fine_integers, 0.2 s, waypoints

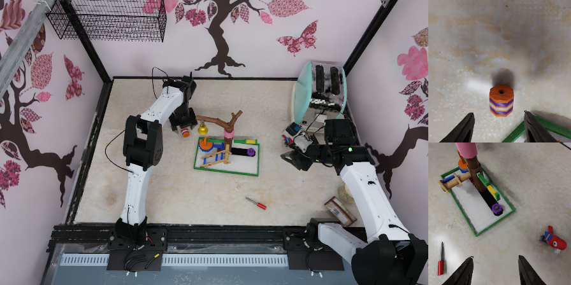R 258 -213 180, 43 52 -74, 76 -65 -1, 51. L 431 166 49, -2 2 -100, 36 -93 -3, 56. Camera -120 42 918, 49 0 -87, 0 -100 0
25836,-21301,17958,-24278,-11236,-9318,5111,43085,16551,4901,-30648,-5665,193,5634

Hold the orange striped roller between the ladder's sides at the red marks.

25838,-21298,17932,-24278,-11262,-9313,5162,43371,16373,3617,-30822,-5585,0,5634
